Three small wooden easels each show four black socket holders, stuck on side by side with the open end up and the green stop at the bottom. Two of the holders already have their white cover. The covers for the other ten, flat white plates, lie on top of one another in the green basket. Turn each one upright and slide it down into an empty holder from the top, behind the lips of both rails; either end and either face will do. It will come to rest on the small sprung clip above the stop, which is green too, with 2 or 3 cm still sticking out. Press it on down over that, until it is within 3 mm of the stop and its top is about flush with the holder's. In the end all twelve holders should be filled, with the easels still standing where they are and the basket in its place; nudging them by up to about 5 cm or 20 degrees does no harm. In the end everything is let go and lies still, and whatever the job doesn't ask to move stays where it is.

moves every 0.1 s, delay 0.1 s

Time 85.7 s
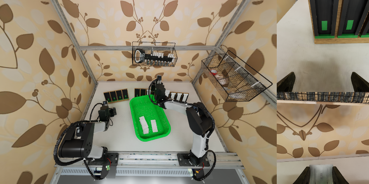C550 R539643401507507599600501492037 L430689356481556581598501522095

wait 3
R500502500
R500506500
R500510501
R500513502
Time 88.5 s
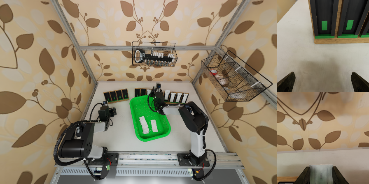C550 R539658396505505600600502494038 L430689356481556581598501522095

R501509498498502499500
R501506499
R502503500
R501502500
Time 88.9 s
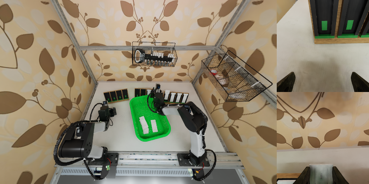C550 R539660396507507600600501493038 L430689356481556581598501522095

hold
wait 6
R501501500499501500516
R501501500499501500516
R500500501500500500510
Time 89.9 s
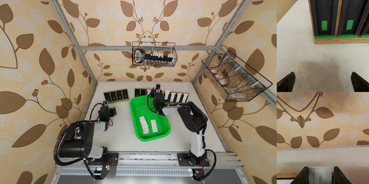C550 R539661396508507599600501492048 L430689356481556581598501522095

R497498501
R497497501
R496496501
R497484503493498501500
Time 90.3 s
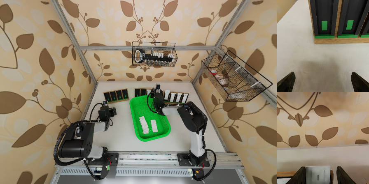C550 R540662396510508599600500490052 L430689356481556581598501522095

R497472505485498501500
R498465505481498501500
R499461502481498502500
R503475498486499501471
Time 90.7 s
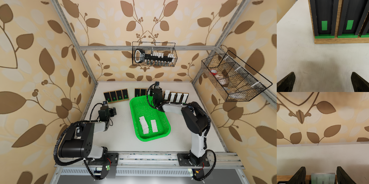C550 R538657398508520598600499492052 L430689356481556581598501522095

R505493496489499500471
R505503494492499499484
R503498496496499500500
R503490498
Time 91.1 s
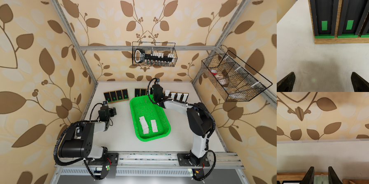C550 R538656397508531595600497493024 L430689356481556581598501522095

R502486499
R502493506
R502501512503500502500
R501508510503500502500
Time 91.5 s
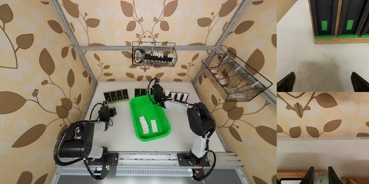C550 R539657397508533594600497493024 L430689356481556581598501522095

R498515506503500502500
R495524501
R495531497
R496530496
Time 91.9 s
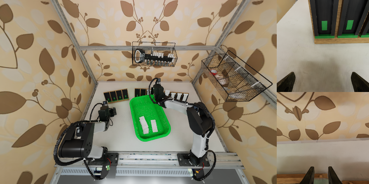C550 R540657399508531595600499492024 L430689356481556581598501522095

R496527497
R496525496
R495527495
R495528495
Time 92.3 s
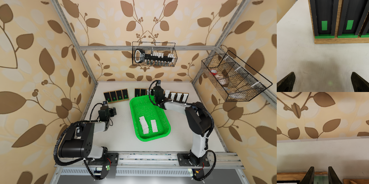C550 R540660398507529595600501492024 L430689356481556581598501522095

R495530494498500498500
R495531493497500497500
R496533493497500497500
R496533493497500497500
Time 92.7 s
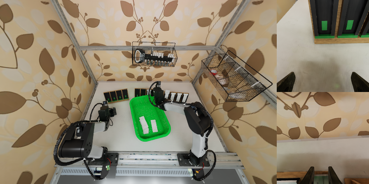C550 R540662397507529596600502492024 L430689356481556581598501522095

R496529494497500497500
R496525494497500497500
R496525495497500497500
R496524495497500497500
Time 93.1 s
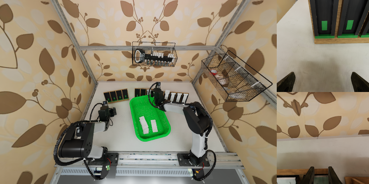C550 R540664397507529596600502492024 L430689356481556581598501522095

R496524495497500497500
R496524495497500497500
R497524495496500497500
R497524495495499497500
R497524495494498496500
